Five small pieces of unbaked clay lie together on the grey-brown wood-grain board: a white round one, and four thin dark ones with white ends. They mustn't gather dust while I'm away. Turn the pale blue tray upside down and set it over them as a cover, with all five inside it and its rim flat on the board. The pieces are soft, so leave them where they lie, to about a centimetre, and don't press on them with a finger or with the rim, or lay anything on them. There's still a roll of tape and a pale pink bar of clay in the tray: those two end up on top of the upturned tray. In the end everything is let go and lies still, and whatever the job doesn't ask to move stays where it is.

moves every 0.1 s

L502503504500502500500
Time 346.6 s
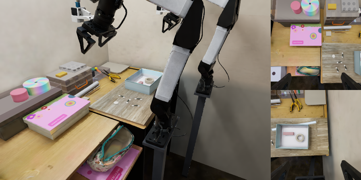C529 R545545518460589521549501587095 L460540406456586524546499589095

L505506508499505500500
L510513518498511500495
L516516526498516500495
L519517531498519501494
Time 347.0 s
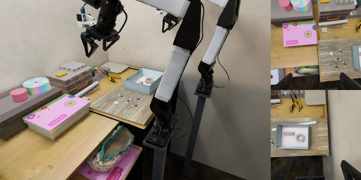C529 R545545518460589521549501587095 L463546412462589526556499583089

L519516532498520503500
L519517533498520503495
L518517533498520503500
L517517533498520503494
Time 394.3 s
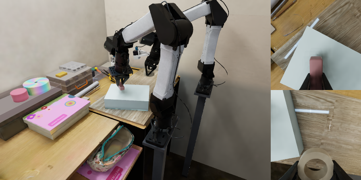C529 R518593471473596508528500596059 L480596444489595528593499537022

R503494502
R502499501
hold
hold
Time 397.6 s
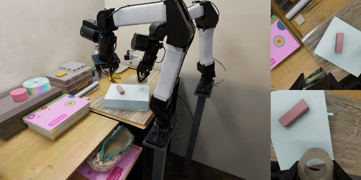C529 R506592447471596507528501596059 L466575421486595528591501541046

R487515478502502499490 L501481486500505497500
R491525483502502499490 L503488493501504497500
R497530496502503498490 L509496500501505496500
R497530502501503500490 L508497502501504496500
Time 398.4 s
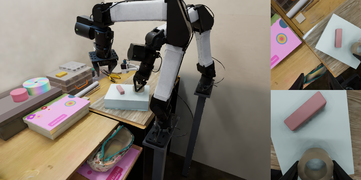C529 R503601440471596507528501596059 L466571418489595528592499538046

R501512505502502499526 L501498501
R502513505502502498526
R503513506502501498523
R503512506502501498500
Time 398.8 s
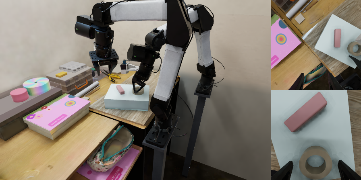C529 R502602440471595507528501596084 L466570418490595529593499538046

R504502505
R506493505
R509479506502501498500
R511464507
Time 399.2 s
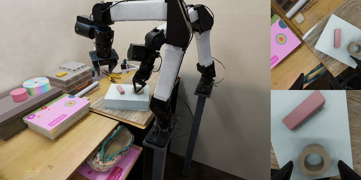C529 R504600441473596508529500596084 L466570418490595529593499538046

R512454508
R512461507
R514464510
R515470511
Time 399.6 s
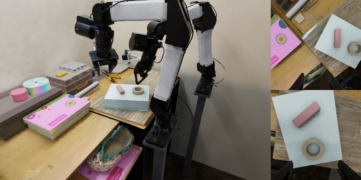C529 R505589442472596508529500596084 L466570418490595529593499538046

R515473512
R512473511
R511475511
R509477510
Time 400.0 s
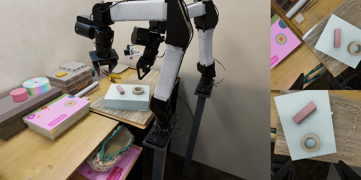C529 R508584443473596508529500596084 L466570418490595529593499538046

R508481509
R507483508
R507483508
R507482508
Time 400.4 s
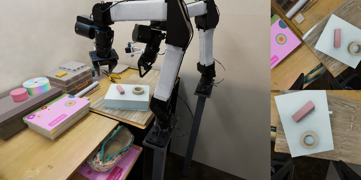C529 R510581443474596509529499596084 L466570418490595529593499538046

R506482508
R505484508
R504487508
R503490507
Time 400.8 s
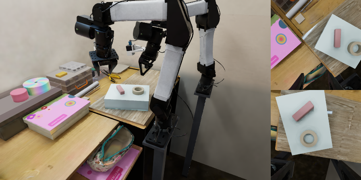C529 R510579444474596509529499596084 L466570418490595529593499538046

R502490507
R502490507
R502490507
R501491505
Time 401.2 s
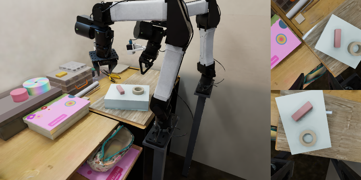C529 R511578445474596509529499596084 L466570418490595529593499538046

R500494503
R500498502
hold
R500502501
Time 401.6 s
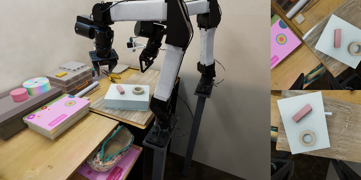C529 R511576445472596509529500596084 L466570418490595529593499538046

hold
hold
hold
hold
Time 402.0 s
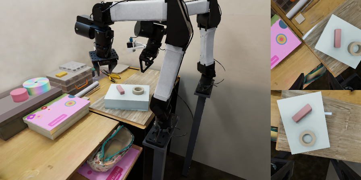C529 R511576445472596509529499596084 L466570418490595529593499538046

hold
hold
hold
hold
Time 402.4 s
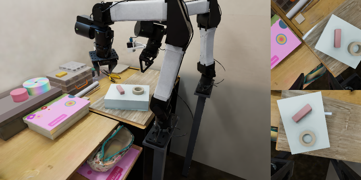C529 R511576445472596509529499596084 L466570418490595529593499538046

hold
hold
hold
hold
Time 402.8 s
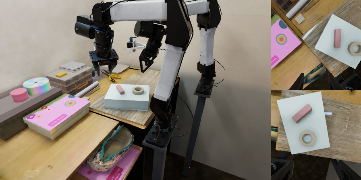C529 R511576445472596509529499596084 L466570418490595529593499538046

done
